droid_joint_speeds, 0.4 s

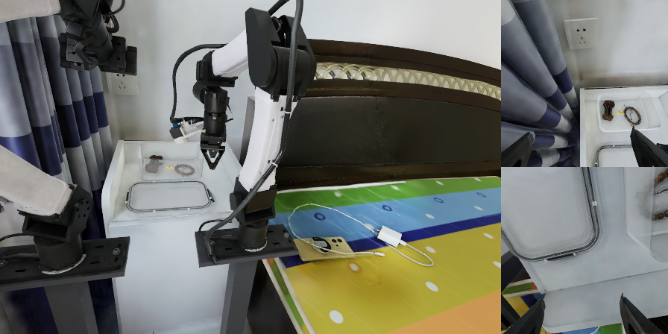R joints 14 85 62 -66 2 -65, 244 -126 112, 2 -2 -100, 98 -19 3, 70. L joints -23 53 66 -49 -19 -12, 274 129 324, 84 2 -54, 1 -100 -1, 92. Camera -413 -2 431, 84 -31 -44, -28 -95 14

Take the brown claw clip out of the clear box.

[0.20, 0.40, 0.56, 0.04, -0.09, 1.49, 0.24, 0.00, 0.00, 0.00, 0.00, 0.00, 0.00, 0.00]
